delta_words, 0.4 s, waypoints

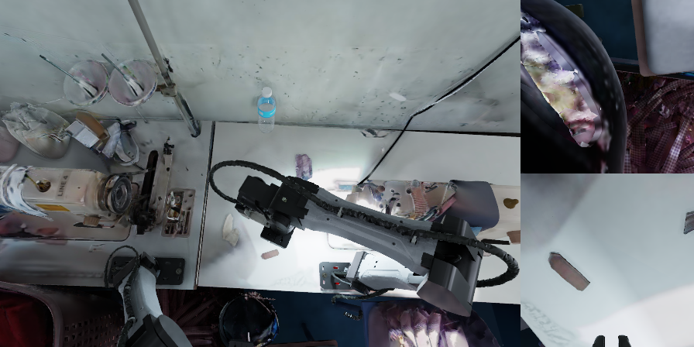R 51 686 121, -3 100 -6, 43 7 90, 9. L -52 904 -183, -3 99 13, -13 13 -98, 6. Camera 782, 1 93 38, 100 -1 0

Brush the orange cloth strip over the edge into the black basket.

R left 9 down 23 near 23 tipnear 2 ccw 1 open 1 L right 11 up 5 away 26 cw 1 tipright 2 close 6
